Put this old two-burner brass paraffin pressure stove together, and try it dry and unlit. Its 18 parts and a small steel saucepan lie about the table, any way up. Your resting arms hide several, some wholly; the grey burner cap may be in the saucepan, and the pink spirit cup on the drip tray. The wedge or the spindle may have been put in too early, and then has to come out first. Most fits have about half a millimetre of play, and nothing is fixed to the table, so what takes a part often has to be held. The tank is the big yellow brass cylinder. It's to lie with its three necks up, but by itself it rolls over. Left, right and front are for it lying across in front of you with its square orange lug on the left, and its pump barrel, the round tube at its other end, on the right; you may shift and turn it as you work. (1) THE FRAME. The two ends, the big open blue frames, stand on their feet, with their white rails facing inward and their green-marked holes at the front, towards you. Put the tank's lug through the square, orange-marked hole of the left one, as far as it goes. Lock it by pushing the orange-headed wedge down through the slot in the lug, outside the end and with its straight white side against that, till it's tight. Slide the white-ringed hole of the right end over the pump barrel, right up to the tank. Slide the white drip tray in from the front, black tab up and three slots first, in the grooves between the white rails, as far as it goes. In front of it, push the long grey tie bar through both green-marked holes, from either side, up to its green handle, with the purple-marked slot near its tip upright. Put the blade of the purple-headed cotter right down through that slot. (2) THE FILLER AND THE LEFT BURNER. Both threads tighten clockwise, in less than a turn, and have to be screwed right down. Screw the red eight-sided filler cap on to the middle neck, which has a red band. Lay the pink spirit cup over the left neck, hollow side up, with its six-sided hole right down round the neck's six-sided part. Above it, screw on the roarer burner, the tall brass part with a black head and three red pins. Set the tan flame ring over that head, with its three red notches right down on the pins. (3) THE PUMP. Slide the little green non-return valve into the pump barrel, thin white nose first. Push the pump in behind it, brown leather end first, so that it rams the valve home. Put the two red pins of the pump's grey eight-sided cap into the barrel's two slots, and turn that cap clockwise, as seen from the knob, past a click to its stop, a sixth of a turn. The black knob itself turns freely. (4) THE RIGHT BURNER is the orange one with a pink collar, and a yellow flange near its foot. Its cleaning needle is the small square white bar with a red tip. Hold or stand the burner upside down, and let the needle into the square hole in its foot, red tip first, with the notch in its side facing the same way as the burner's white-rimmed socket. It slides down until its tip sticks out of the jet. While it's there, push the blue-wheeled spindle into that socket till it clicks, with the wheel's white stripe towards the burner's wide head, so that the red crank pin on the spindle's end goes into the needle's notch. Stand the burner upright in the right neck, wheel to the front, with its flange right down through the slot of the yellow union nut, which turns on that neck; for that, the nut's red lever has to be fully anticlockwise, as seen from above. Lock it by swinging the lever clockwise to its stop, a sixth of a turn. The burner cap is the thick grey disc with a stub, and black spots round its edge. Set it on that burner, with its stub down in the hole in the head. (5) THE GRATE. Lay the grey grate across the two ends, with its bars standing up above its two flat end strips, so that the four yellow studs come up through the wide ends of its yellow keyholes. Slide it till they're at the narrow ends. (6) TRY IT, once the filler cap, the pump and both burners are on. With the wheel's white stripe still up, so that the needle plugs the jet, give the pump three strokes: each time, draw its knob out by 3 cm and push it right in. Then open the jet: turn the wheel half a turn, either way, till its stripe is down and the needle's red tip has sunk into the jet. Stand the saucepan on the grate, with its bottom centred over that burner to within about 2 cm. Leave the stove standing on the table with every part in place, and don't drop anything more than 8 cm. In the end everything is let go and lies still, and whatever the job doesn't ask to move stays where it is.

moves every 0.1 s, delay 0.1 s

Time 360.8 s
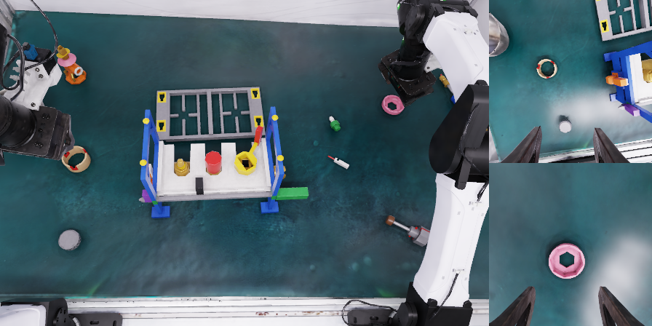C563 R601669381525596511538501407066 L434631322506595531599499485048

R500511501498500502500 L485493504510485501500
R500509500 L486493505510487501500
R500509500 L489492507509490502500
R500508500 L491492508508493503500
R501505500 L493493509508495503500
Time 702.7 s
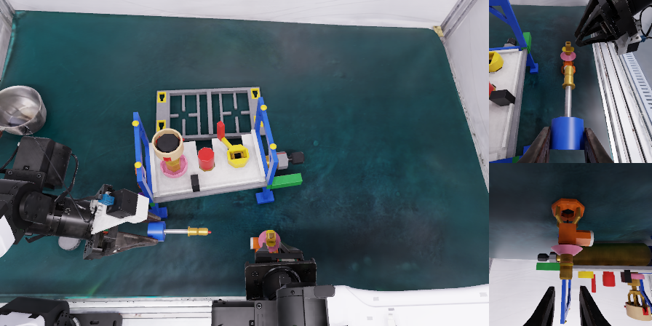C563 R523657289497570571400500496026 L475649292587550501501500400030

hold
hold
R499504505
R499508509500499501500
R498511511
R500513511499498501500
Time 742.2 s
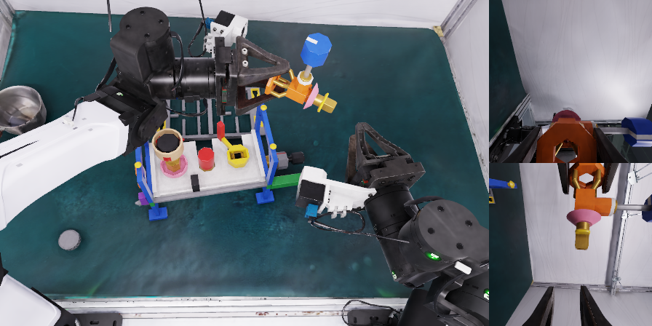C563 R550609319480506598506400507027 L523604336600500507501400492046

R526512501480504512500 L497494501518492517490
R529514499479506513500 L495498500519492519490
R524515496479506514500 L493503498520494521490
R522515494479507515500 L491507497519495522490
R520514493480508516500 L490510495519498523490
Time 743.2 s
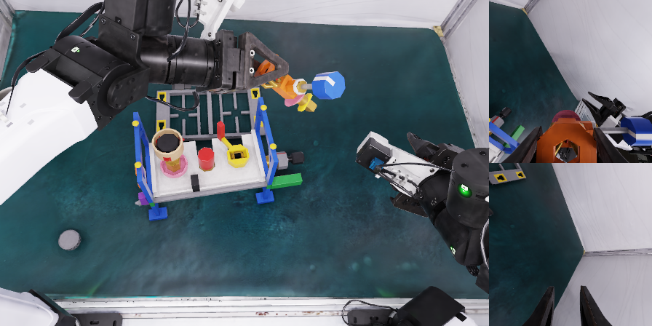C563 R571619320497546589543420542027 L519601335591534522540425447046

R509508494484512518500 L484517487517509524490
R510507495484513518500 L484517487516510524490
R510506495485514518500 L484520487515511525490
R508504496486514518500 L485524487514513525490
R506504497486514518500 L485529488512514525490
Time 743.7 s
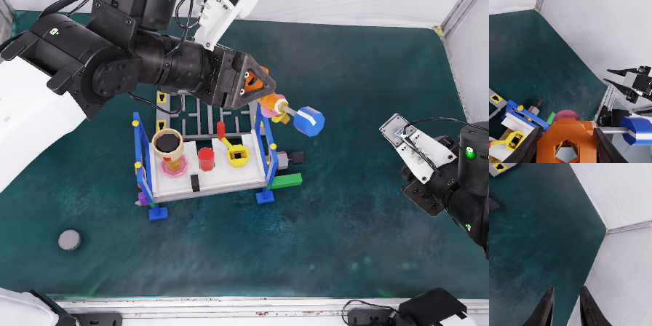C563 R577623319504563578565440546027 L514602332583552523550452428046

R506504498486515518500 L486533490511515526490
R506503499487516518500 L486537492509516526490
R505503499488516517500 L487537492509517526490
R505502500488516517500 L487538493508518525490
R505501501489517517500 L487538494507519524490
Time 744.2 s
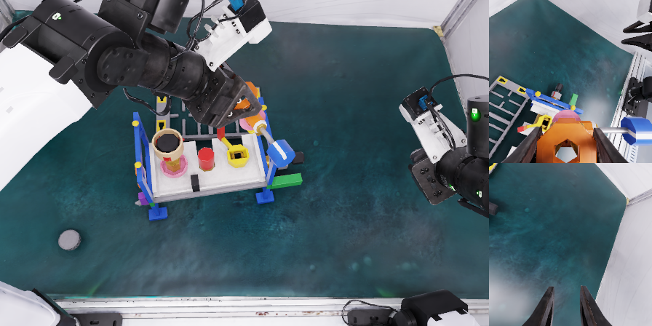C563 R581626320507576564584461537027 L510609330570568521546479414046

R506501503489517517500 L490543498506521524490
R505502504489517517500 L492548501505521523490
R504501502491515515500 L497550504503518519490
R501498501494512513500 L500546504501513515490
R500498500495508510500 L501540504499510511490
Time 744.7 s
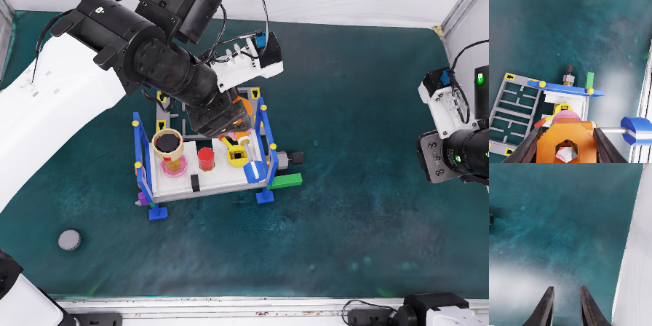C563 R585629323506586551596481521027 L508622332557581515528498404046

R499496500496506508500 L502536503498507509490
R499496501497505507500 L502534503497506507490
R499496500498504506500 L501532501496504507490
R499496499498503505500 L501529500496504506490
R501496501497505506500 L500524498496503506490
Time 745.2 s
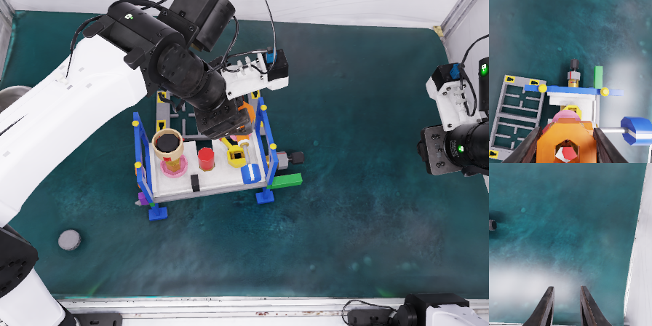C563 R586630324504589546599488513027 L510629335553583514522503402046

R502497503496506507500 L499521495495502505490
R503498505496508508500 L498519494494501505490
R503499504496508508500 L497518493494501505490
R500497502497506507500 L497518493494501505490
R499495500498503505500 L497518493494501505490
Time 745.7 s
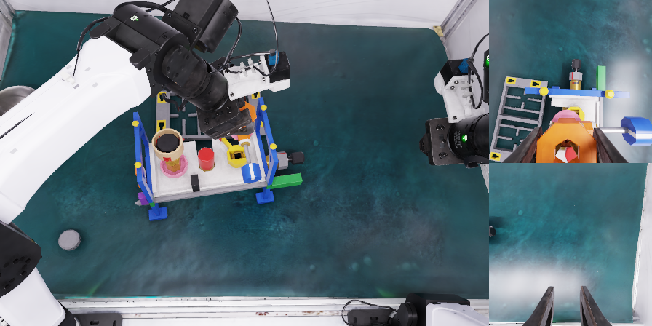C563 R588631326503591542600495503027 L510630336553584515520504402046

R497494499499501504500 L497517493494501504490
R498495498 L496513494495501504490
R498495498 L497507495496500502490
R498495499 L498502497
R498496499 L499499498
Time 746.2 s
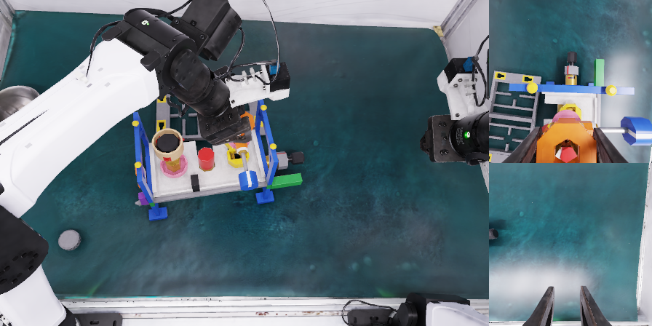C563 R588631326502591541600498501027 L510635335550586510519500402046

R499498499 L500498499
L500498499
L500498499
L500498500
L500498500
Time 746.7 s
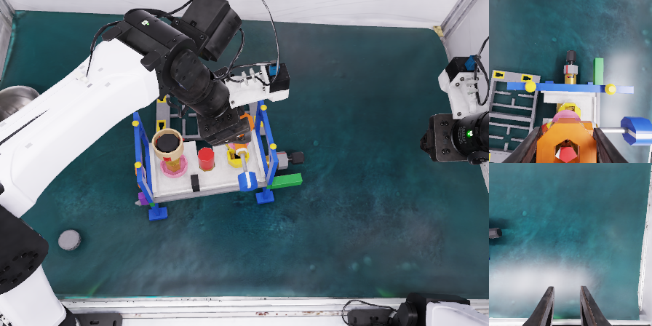C563 R588630326500592540600499501027 L510635334549586510519500402046

L500498500
L501498499
L501498499
L501498499
L500498500
L501501499499500499490
L501504499498500499490
L502504499
L502505500498500499490
L503506500497501498490
L503506501497500498490
L503505501
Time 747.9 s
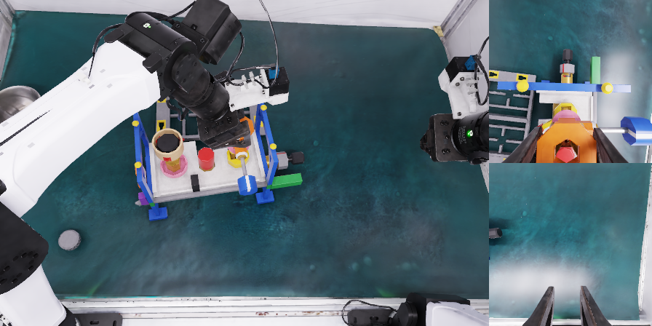C563 R588630326500592540600499501027 L510636333550586507519497402046

L502505503
L502504503
L502504504
L502504504
L501504504
L500504503
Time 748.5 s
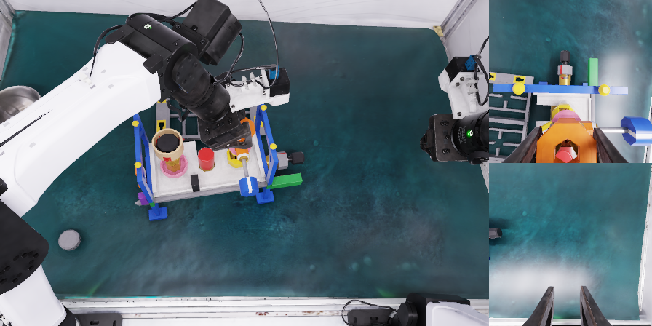C563 R588630326500592540600499501027 L510637333551586506518496402046

L500503502
L500502501
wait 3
L498501501
L497502502500500501490
L497501502
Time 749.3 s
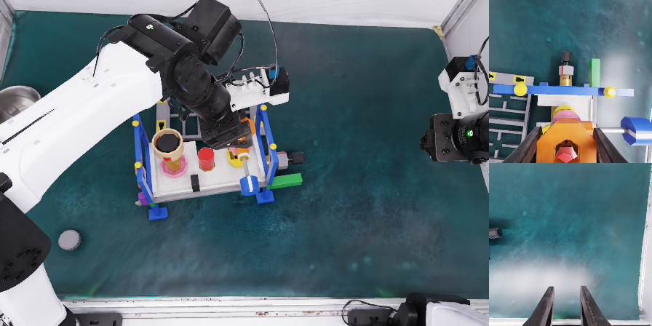C563 R588630326500592540600499501027 L510637334551586506519495402046

L498501501
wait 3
L499501500
L499502500
L499504500
L499506500501500501490
L499508500
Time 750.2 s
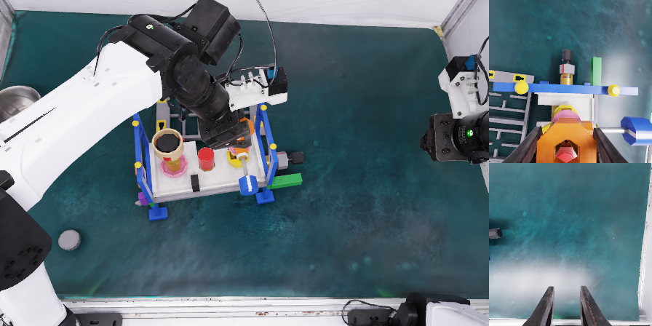C563 R588630326500591540600499501027 L510639334551586505519495402046

L499508500
L499507500
L499507500
L499506499
L499506499
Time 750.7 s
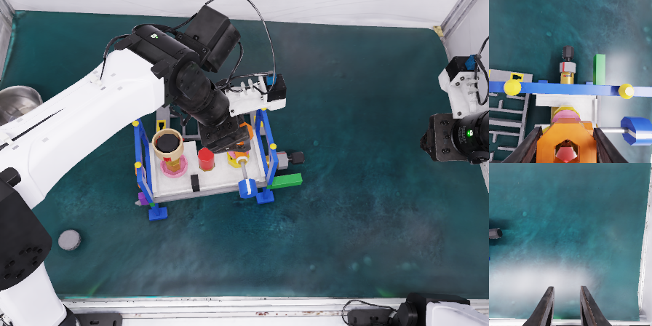C563 R588630326500591540600499501027 L510643334550586505520495402046

L499503499
L499503499
L499506499
L499506499
L499505499
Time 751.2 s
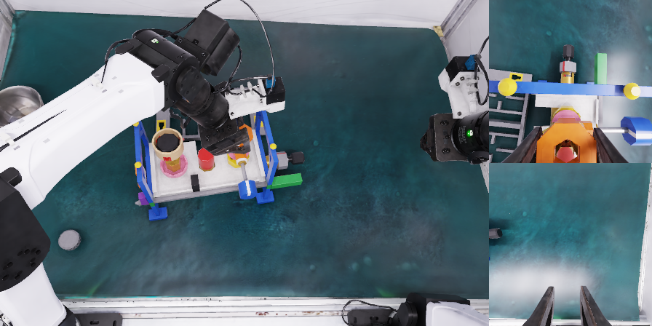C563 R588630326500591540600499501027 L510644334551586506520495402046

L500505499
L500505499
L499506499
L499505499
L500505499
L500505500
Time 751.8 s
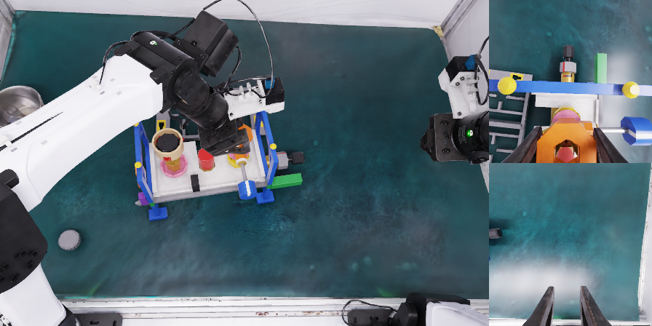C563 R588630326500591540600499501027 L510644334551586506520496402046

L499505500
L499505501
L499505501
L499505501
L499505501
L500503500
L502500499500500499490
L501500499500500499525
L501500500500500499525
L501500500500500500522
L501496500
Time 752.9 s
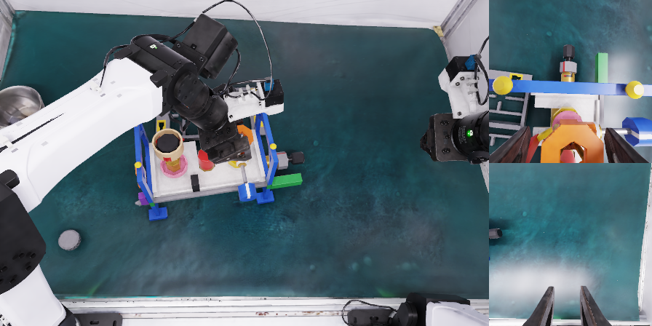C563 R588630326500591540600499501027 L510645334552585507519496402070

L500496499
L500496499
L497492499
L494487498
L487476498
L482467496
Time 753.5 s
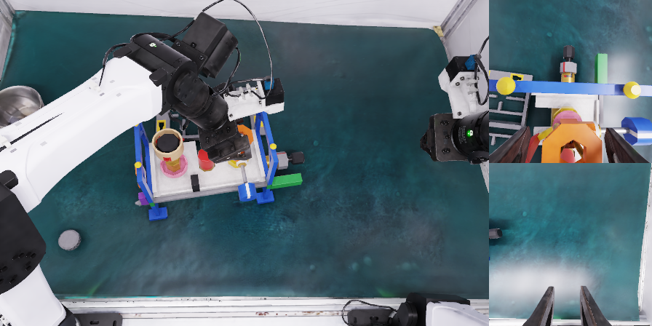C563 R588630326500591540600499501027 L510644334551585507519496402070

L484471496
L488478495
L493485492
L495485493
L497484495501502498500
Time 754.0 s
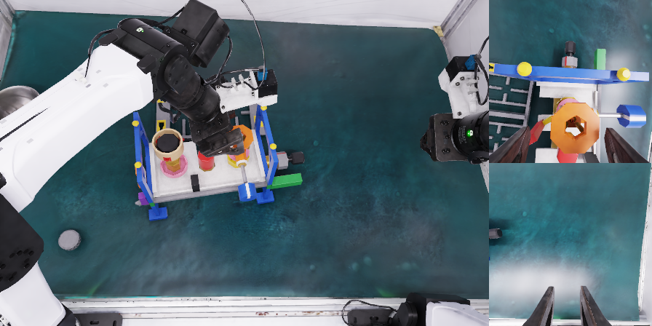C563 R588630326500591540600499501027 L506640334550587506521495402070

L497484496501501497500
L498485498502501497500
L498489499
L499494500
hold
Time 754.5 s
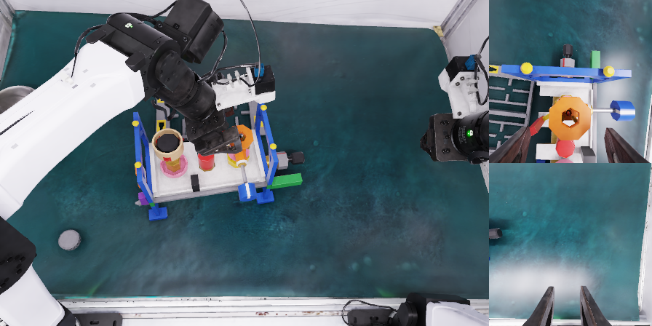C563 R588630326500591540600499501027 L505636333552585506519496402070

L500502501
L500502501
L500502501
L501502501
L501502501
L500502501
L500502501
L501502501
L501502501
L493502506494496501489
L486501511489491501489
L479500513484488501474
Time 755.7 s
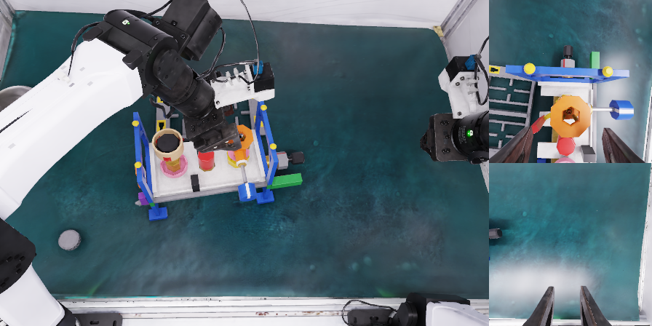C563 R588630326500591540600499501027 L505634334552585506520495402062

L476502510480486501479
L476506504477486501469
L478509501477486501480
L485511496481490501490
L489515493484492501480
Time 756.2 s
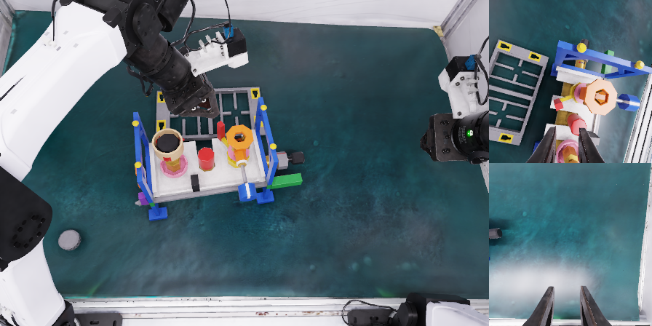C563 R588630326500591540600499501027 L495633342552585501537479409020

L493516492487494500480
L494517494489495500494
L493520495489495500500
L495520496490495501500
L496519497491496500500
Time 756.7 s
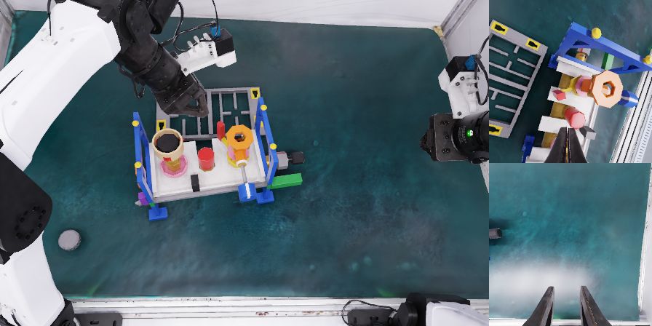C563 R588630326500591540600499501027 L492636341553585496542470415000

L496519498492496500500
L496519499492496500500
L497517498493497501500
L499514498494498501500
L500513496494499501500
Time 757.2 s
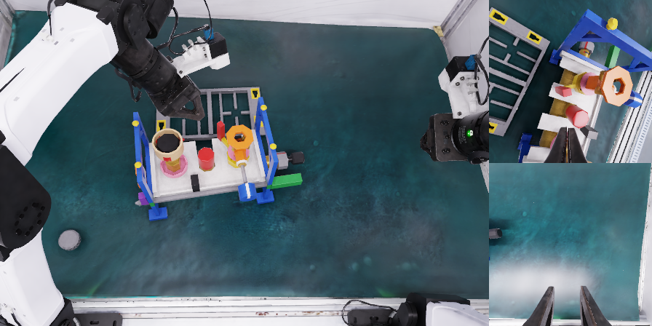C563 R588630326500591541600499501027 L490639342553584495545466418000

L500512496494499501500
L500512496495499501500
L500511496495499500500
L500509496495499500500
L500506498497499500500
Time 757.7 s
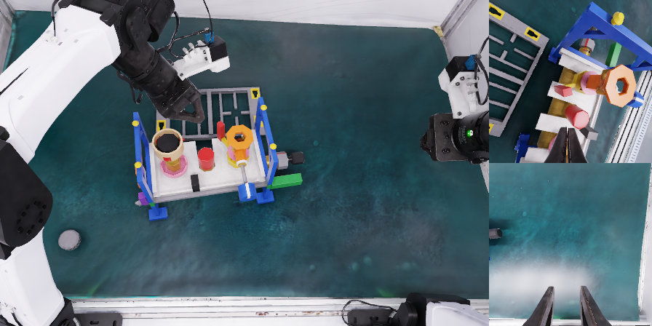C563 R588630326500591541600499501027 L490641341553584492546464419000

L500503499
hold
hold
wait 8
L506508499
L512518498
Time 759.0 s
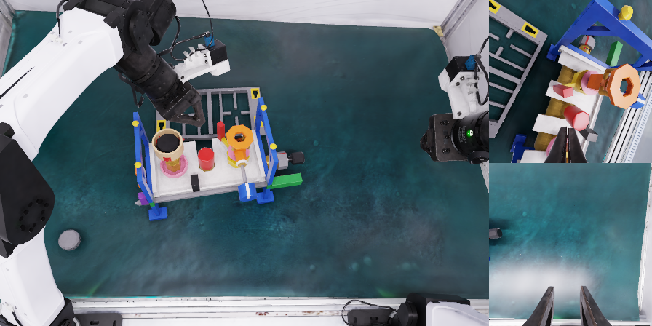C563 R588630326500591541600499501027 L490643341553584491547462420000

L518524498
L522523501
L524513507503500499500
L522507513
L519504517
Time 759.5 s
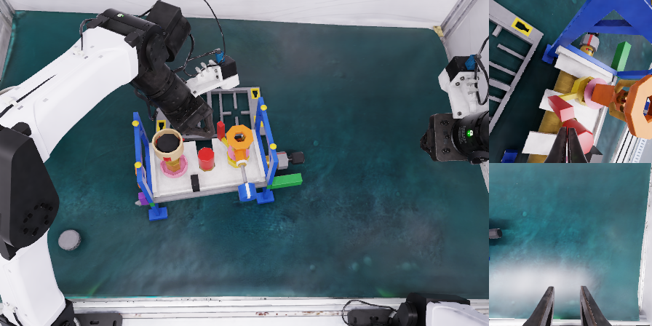C563 R588630326500591541600499501027 L495650340553584490547461421000

L519502518
L521501515
L522500512
L522500509
L522501507
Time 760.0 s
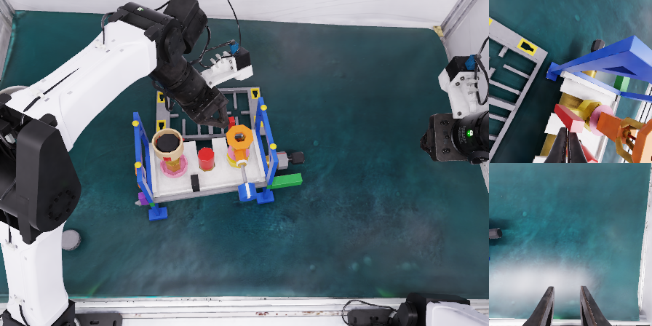C563 R588630326500591541600499501027 L502651346554583492547461421000

L519501504
L517502502
L514502499
L513502499500501501500
L512502499
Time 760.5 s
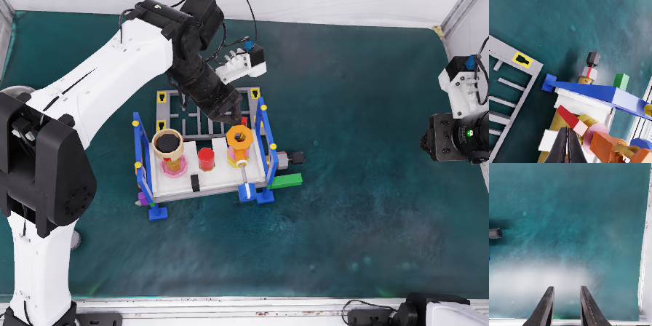C563 R588630326500591541600499501027 L507650347555583491547461421000

L512502499
L512502498
L513501498501502500500
L513501498
L514501498
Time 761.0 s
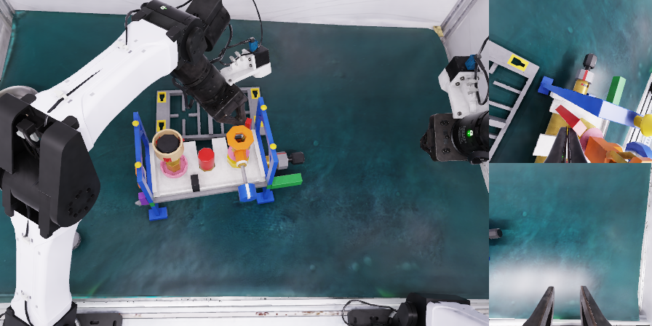C563 R588630326500591541600499501027 L509650346555583491547460421000

L514501498
L514501498
L508502501
L502503503501502501500
L495500505
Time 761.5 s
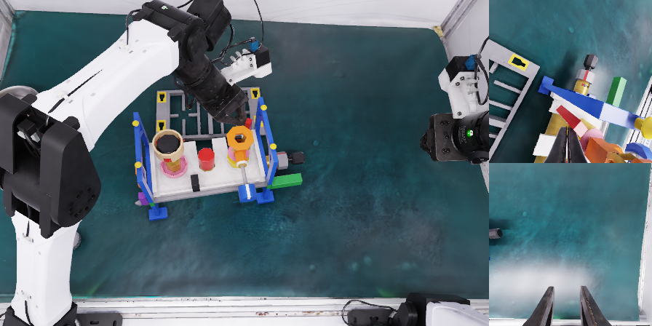C563 R588630326500591541600499501027 L509650346554584491548461422000

L489496506501501502500
L479482507
L471468507
L474474506
L481489500
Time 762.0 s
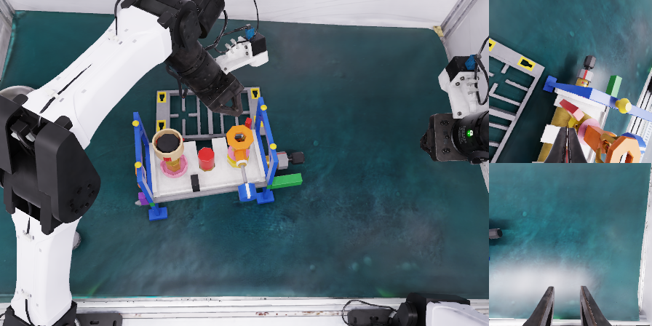C563 R588630326500591541600499501027 L506642349555583494547463420000

L490505493496502503500
L494508494497502503500
L496507496498502502500
L496507497498502502500
L496507497
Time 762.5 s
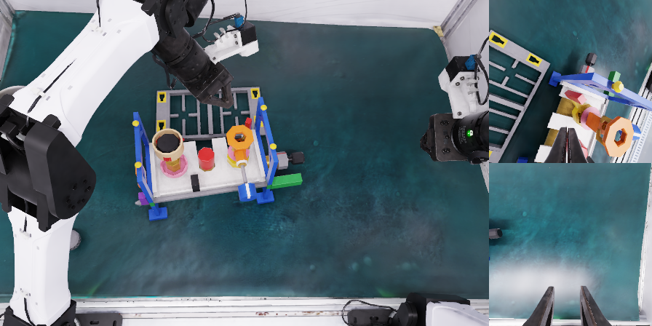C563 R588630326500591541600499501027 L503640349554584493548463420000

L498506498
L499503499
hold
hold
hold
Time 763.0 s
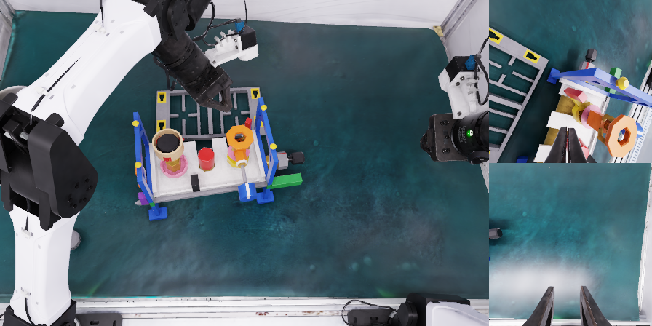C563 R588630326500591541600499501027 L502642348553584491547462420000

hold
L482488498501495502526
L464476494502490504526
L452473490503487505534
L446466489506484505517
L449467489507485505509
L454477488506485505510
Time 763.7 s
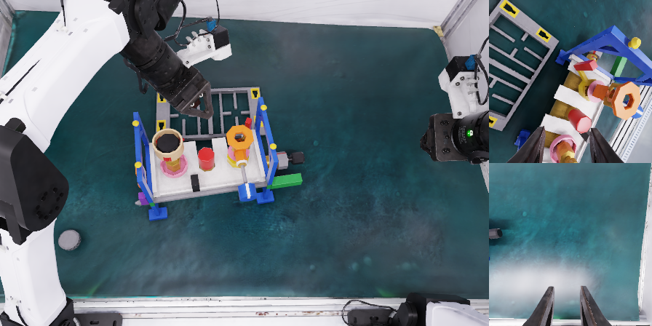C563 R588630326500591541600499501027 L489638345549587495557464426041

L455486487505485506510
L454491486504484506506
L455491485506484506500
L456491485507484506500
L457494483507484506500
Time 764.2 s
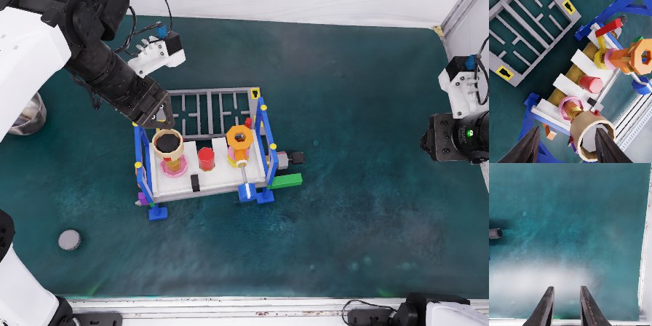C563 R588630326500591541600499501027 L472636337544590504570469436052

L458498482507483507500
L452507477503482509500
L453512475502482509500
L460510477504483508500
L463508478506483507500
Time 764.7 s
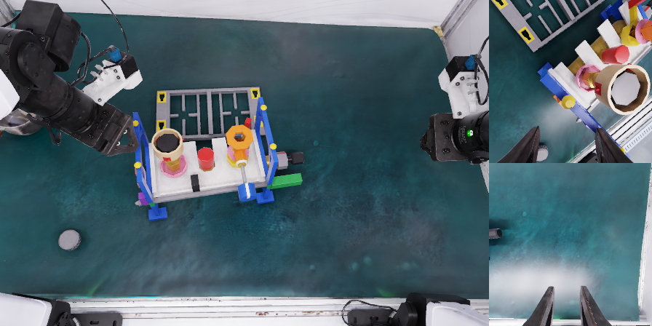C563 R588630326500591541600499501027 L457639326535593512582475449052

L465509479506484507500
L466512480506484507500
L468515480506484507500
L470517479506484507500
L471518479507484507500
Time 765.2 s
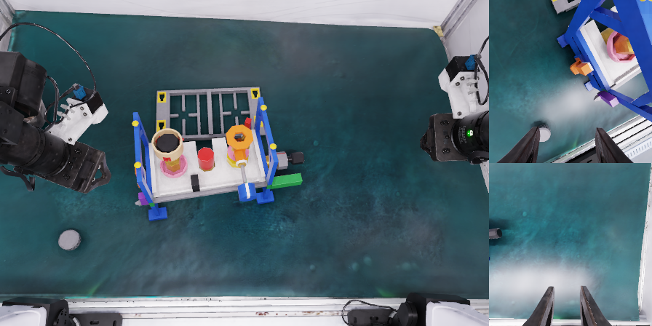C563 R588630326500591541600499501027 L445646314526595518591482463052

L472519480507484507500
L472520480506484507500
L474522481506484507500
L475524482506484507500
L477524483506485507500
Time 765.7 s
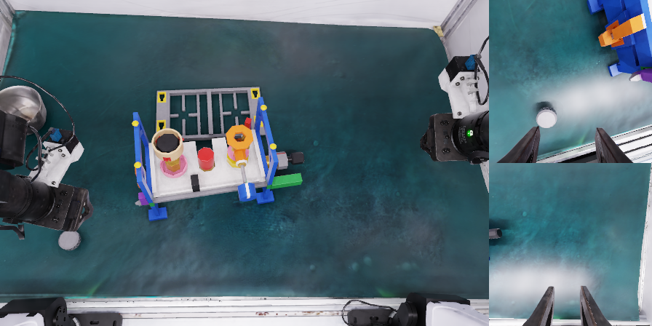C563 R588630326500591541600499501027 L437657302516596523597489478052

L482515491506487506500
L484512495506489505500
L486511498506490505500
L486512496505490505500
L488510497504491504500
